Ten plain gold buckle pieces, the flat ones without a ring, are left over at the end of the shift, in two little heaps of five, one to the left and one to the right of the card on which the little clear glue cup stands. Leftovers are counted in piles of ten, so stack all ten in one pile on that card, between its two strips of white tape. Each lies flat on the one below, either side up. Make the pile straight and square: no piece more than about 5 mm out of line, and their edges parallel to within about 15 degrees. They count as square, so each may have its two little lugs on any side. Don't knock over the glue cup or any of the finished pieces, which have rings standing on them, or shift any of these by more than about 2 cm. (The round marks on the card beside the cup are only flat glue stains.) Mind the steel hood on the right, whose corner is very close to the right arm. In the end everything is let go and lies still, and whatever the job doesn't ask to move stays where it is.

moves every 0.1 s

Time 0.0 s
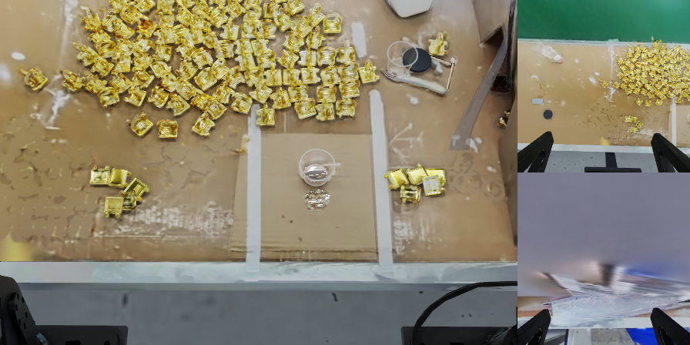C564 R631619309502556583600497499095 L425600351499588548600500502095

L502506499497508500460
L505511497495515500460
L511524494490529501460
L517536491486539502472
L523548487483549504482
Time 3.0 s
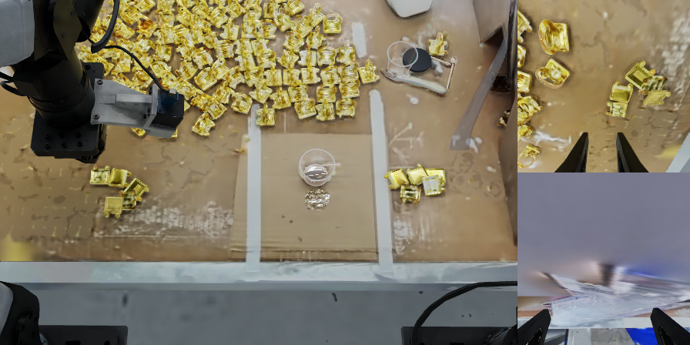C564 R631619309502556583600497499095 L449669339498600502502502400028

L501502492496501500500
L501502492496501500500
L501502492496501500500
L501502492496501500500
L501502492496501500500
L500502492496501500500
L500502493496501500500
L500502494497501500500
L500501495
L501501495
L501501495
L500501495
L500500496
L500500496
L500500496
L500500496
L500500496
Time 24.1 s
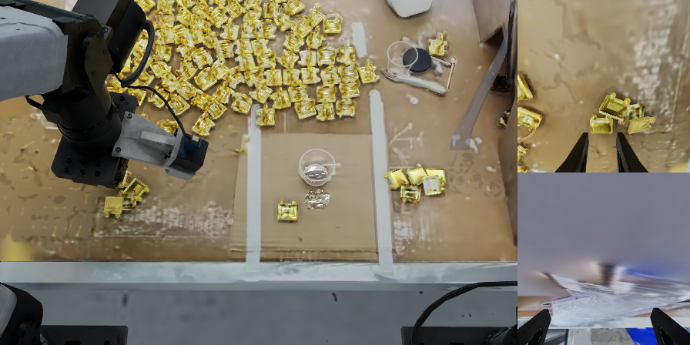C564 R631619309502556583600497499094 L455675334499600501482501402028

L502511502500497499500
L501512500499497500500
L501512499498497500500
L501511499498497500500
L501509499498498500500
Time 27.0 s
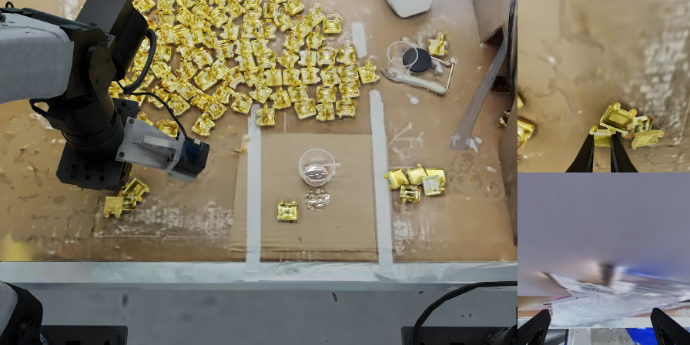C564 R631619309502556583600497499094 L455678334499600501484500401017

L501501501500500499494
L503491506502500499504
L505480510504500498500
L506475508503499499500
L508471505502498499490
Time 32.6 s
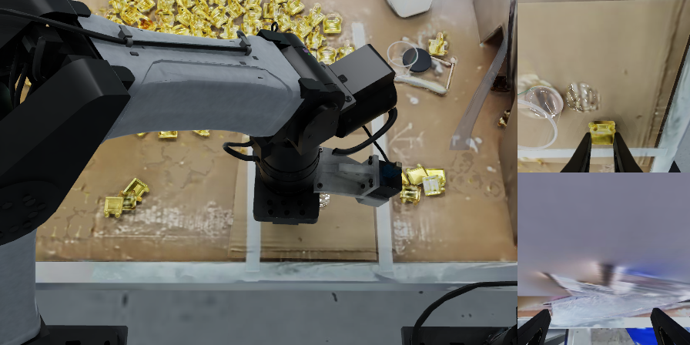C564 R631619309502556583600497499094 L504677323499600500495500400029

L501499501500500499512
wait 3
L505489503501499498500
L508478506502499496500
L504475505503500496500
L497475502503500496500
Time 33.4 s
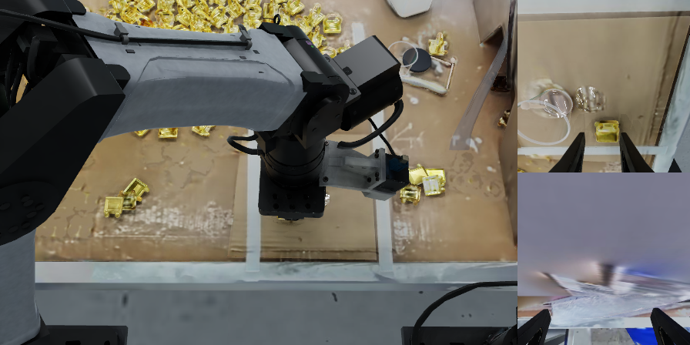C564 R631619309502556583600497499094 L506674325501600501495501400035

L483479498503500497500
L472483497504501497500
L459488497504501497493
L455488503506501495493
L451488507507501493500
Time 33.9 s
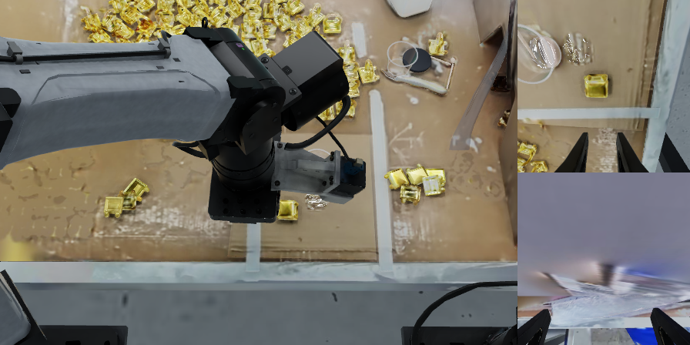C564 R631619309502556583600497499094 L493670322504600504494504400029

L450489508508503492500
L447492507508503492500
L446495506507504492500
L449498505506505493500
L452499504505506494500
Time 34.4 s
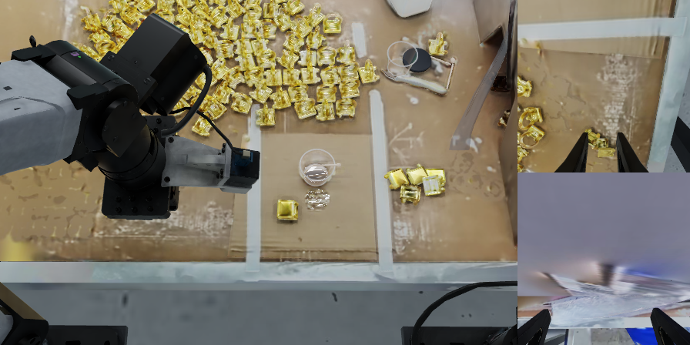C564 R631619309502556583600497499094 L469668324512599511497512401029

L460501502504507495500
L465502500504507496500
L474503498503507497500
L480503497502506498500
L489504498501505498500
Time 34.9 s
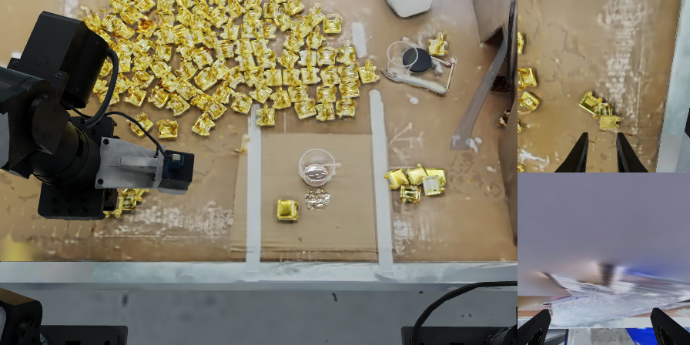C564 R631619309502556583600497499094 L456669325515598514494515401029

L494506497501504498500
L499507497501503498500
L500507498
L501505500
L501505500
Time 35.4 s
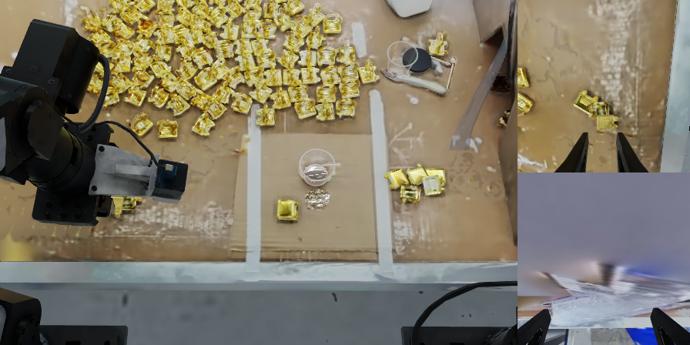C564 R631619309502556583600497499094 L455671325516598514490516402029

L500504499
L500503499
L500502499
L500502498
L500502498
L500502498
L500501498
L499502498
L499502497
L499502498
L500502498
L500502497
L500501498
L499501498
L500501497
L500501497
L500501497
L500501498
L500501498
L499501498
L499501498
L499501498
L499501498
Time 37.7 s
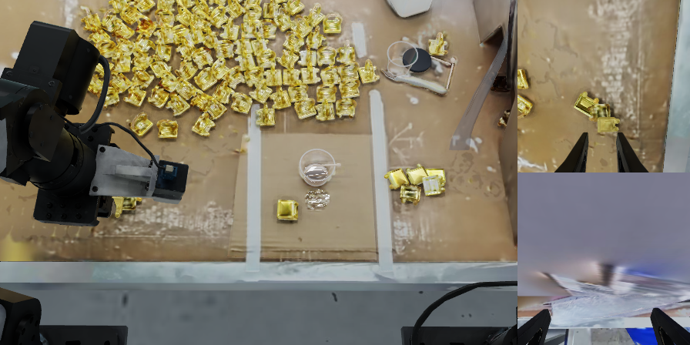C564 R631619309502556583600497499094 L455672325517598514490516402029

L499501498
hold
hold
hold
hold
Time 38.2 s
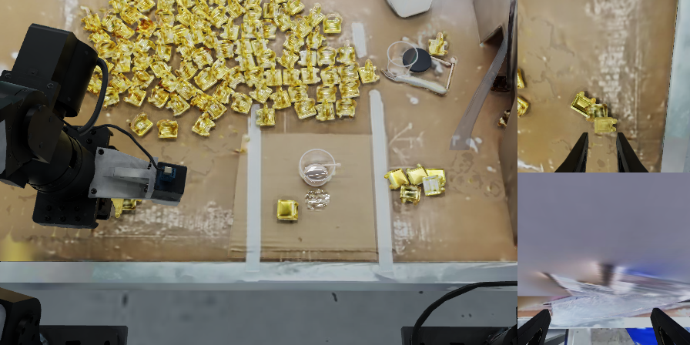C564 R631619309502556583600497499094 L455672324517598513491515402029

hold
hold
hold
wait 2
L500504501500500500506
L500507501499501499506
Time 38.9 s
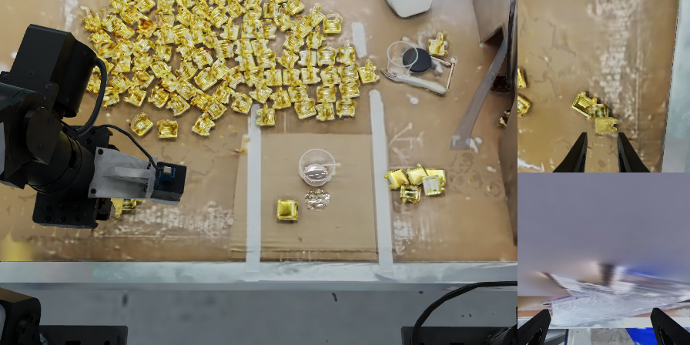C564 R631619309502556583600497499094 L455672324517597514491516402032

L500509501
L500511501
L501511501
L501510501499502500500
L501508501
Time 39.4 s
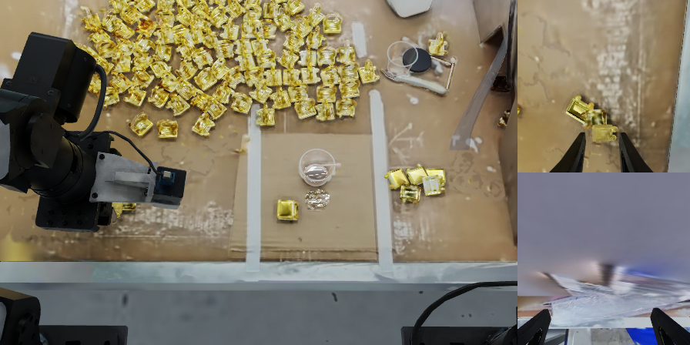C564 R631619309502556583600497499094 L455676324518597513491515402034

L501507501
L500507500
L500507500
L500505500
L500504500
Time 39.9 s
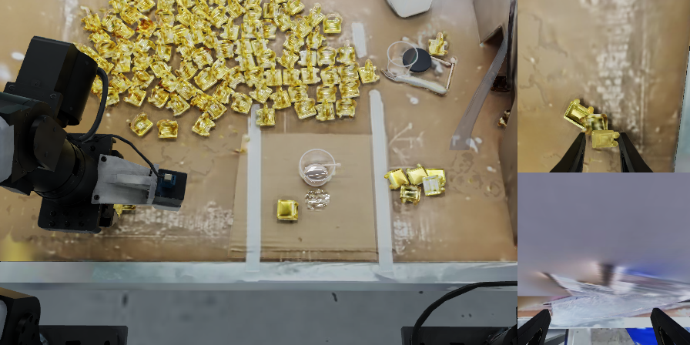C564 R631619309502556583600497499094 L455677325519597514490516402034

L500503499
L500503499
L500503498
L500503498
L500503498
L500503498
L500503498
L500502498
L500502498
L500502498498501500476
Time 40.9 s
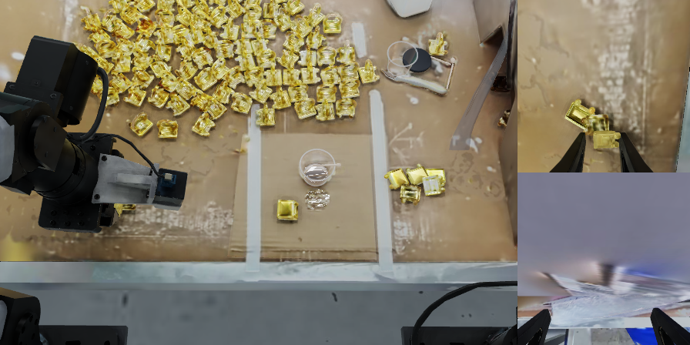C564 R631619309502556583600497499094 L455677325519597514490516402028

L500502498498501500476
L500502499498500500488
L500501499499500500495
L500501499499500500495
L500501499499500500495
L501490504501500500505
L502479508503500499500
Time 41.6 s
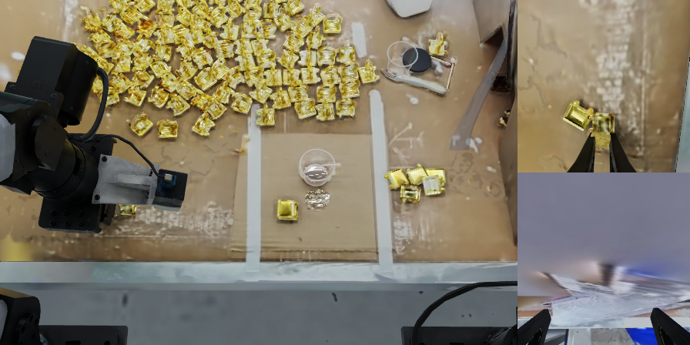C564 R631619309502556583600497499094 L455677325519597513490515402015

L504474507502500501500
L506473505501499502500
L512478498496498505500
L517484491493496508500
L526485492492493509500
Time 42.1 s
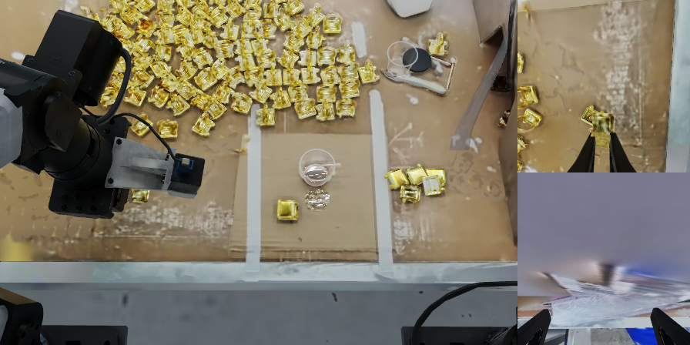C564 R631619309502556583600497499094 L461670325517598511487513402015

L532485495493491510500
L539486498494489511500
L545486500496488511500
L549489500497487510500
L550491500497487509500
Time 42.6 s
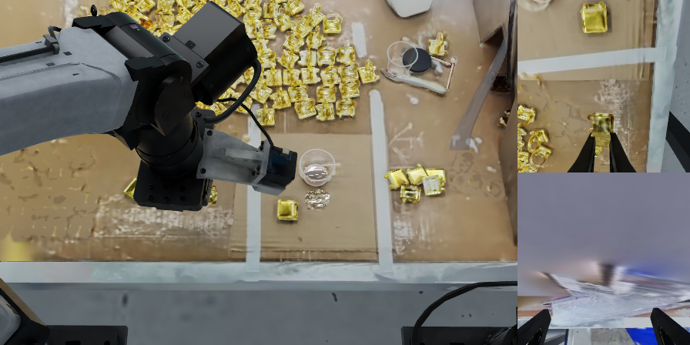C564 R631619309502556583600497499094 L482666324507600502489503401015

L548494500498487508500
L546495500499489508500
L540497499500490507500
L535498500500492506500
L524499500501493505500
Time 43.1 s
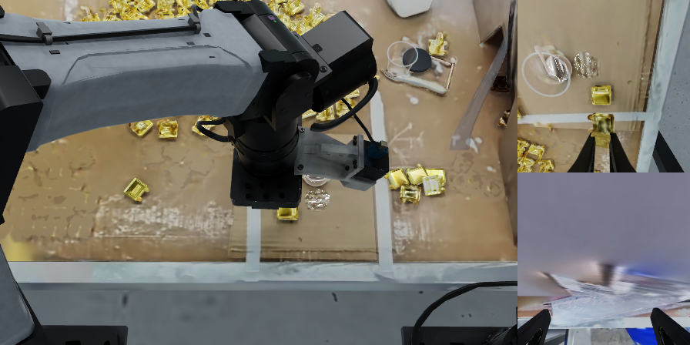C564 R631619309502556583600497499094 L501667323502600499496499400015

L517500501501494505500
L509501501501495504500
L506503502502497504500
L502504502502498503500
L502504502503499502500
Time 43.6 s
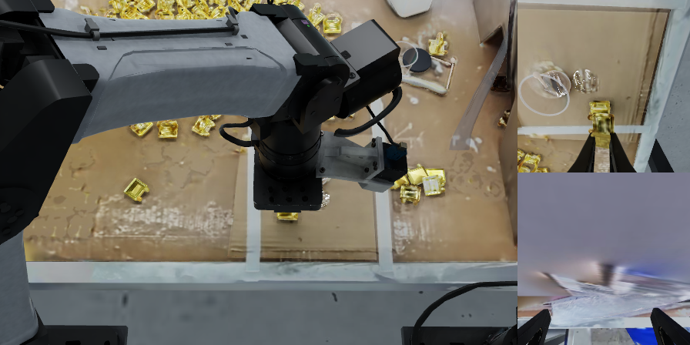C564 R631619309502556583600497499094 L504669323499600497499497400015

L502502503503499502500
L502503503503499502500
L501503502503499502500
L501502502503499502500
L500501502503499502500
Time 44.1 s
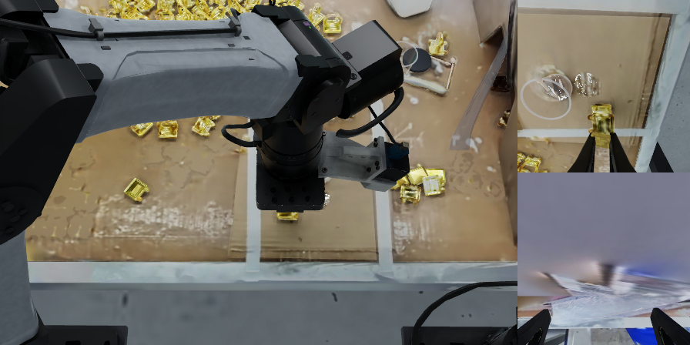C564 R631619309502556583600497499094 L505669323500600498499498400015

L499501501502499502500
L499501501502499503500
L499501501502499503500
L499501501502499503500
L499501501502499503500
L499501501502499502500
L499500502502499502500
L499499502
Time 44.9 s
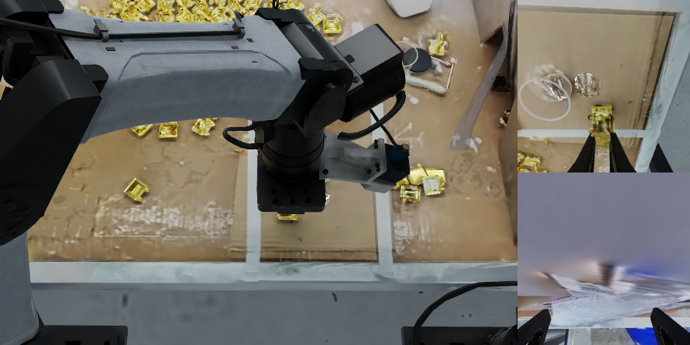C564 R631619309502556583600497499094 L505670323499600499500499400015

hold
hold
hold
L500499501501502492500
L500499501501505483500
L500498501500507474500
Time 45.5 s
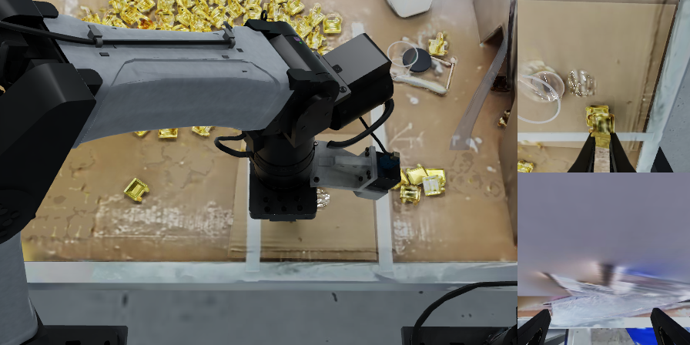C564 R631619309502556583600497499094 L502672322502600498499498400015

L507491505500509466500
L516487509501510464500
L520488507502511466500
L520489505502510475500
L518488503503508482500
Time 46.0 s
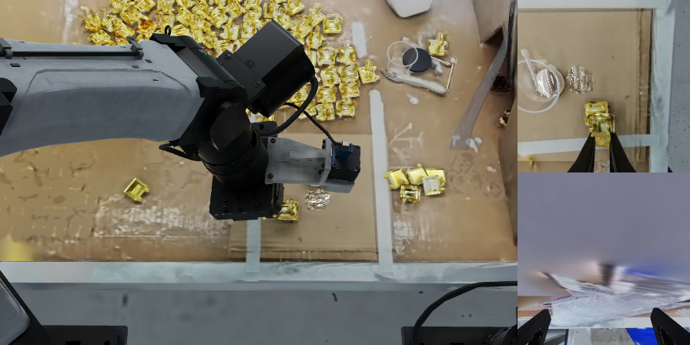C564 R631619309502556583600497499094 L501673322530595494493496400015

L516487504503506487500
L511489503503504490500
L507490502502503492500
L505491501502503493500
L505491502502502494500
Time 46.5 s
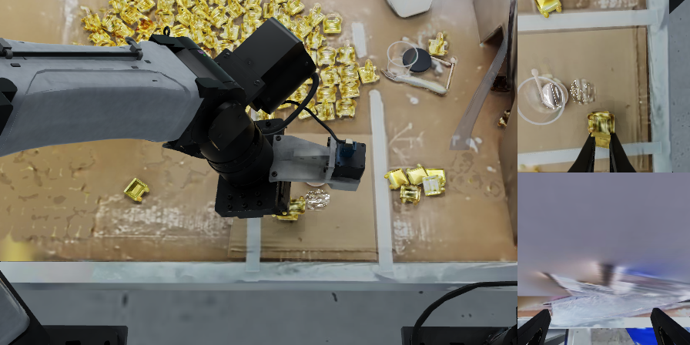C564 R631619309502556583600497499094 L504672323535594494491497400015

L504491502502502494500
L504490502502502494500
L504490502502502494500
L504490502502502494500
L504490502502502494500
L504490502502502494500
L504492502502502495500
L503496501501501497500
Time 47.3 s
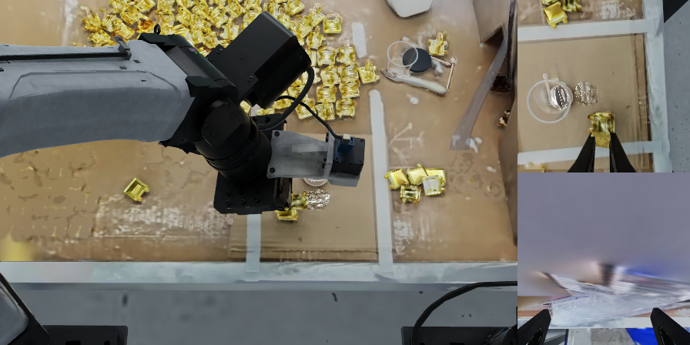C564 R631619309502556583600497499094 L504670323539592495489500401015

L502499500
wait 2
L501503500
L502505500500500499500
L502507500
L501508500500500499500
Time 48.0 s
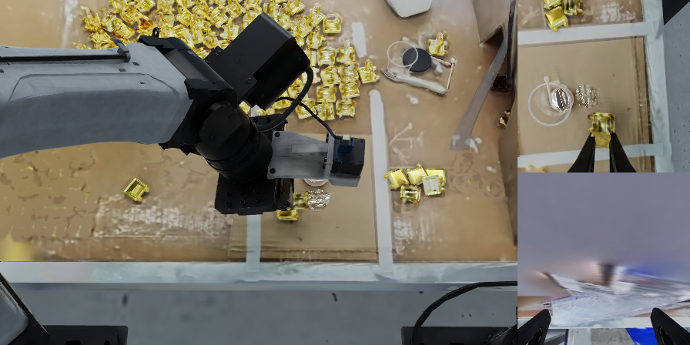C564 R631619309502556583600497499094 L505670323540591496489500401015

L501509500
L501509500
L501508500
L501508500
L500509499
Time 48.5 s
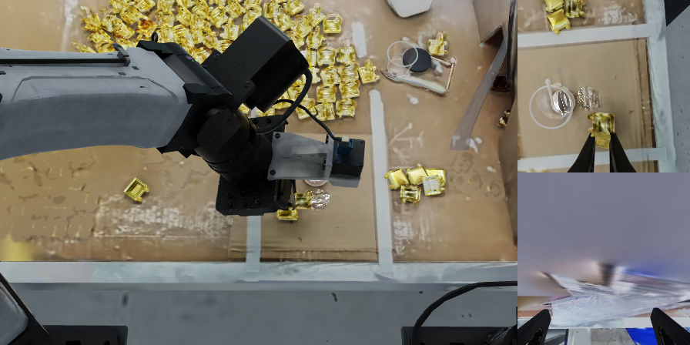C564 R631619309502556583600497499094 L506671324542591497489502401015

L499509499
L499509498
L499509498
L499509498
L498509498
L498509498
L498509498
L498509498
L498509498
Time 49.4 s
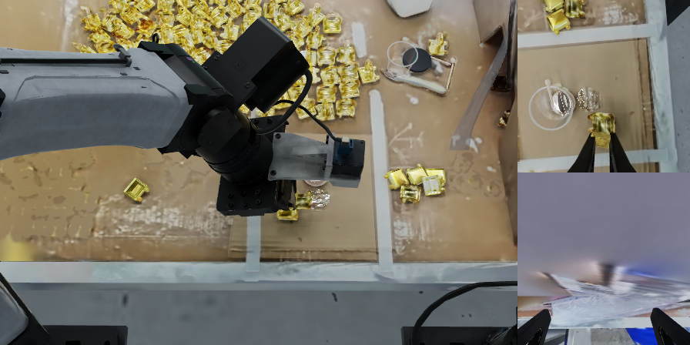C564 R631619309502556583600497499094 L506672324542591497489502401015

L498507498
L499504499
hold
hold
hold
L501500500500500499520
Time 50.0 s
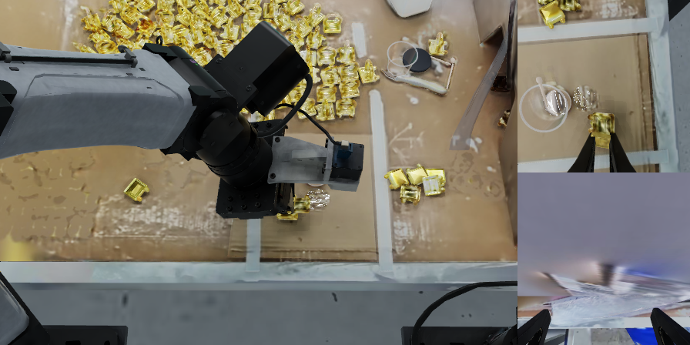C564 R631619309502556583600497499094 L505673323541591496489501401018

L500500500500500499520
L500500500500500500513
hold
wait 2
L503489503502500499500
L507477506503500497500
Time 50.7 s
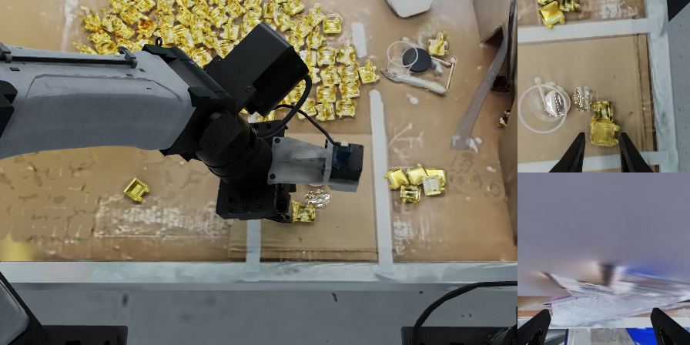C564 R631619309502556583600497499094 L505673323541591496489500401034

L503476506503503501500
L499474505503506504500
L485480503503512510500
L471489500503516516500
L456493502504519520493
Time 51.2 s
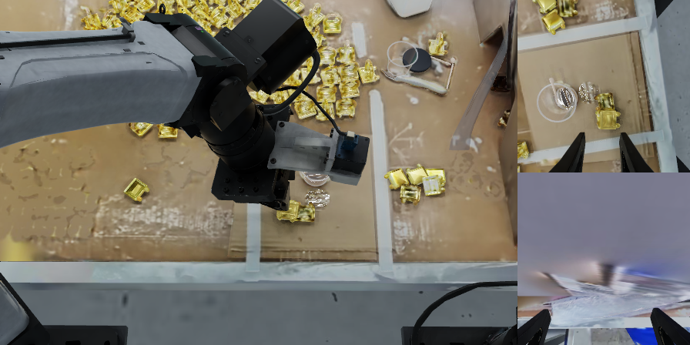C564 R631619309502556583600497499094 L503668325534594493478501402033

L447495504506521522493
L438497506507522522500
L433497507508522521500
L432496508508520518500
L432497506508519516500
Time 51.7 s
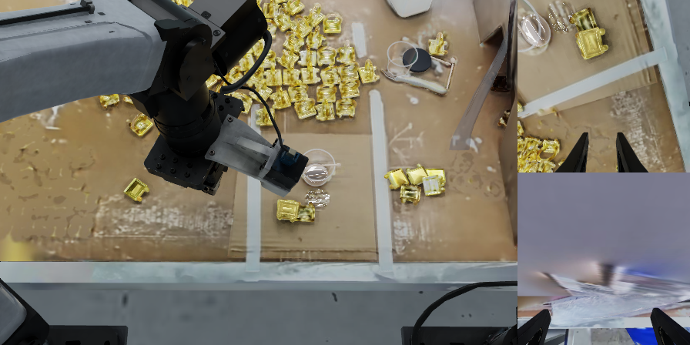C564 R631619309502556583600497499094 L482668329512599496458501409028

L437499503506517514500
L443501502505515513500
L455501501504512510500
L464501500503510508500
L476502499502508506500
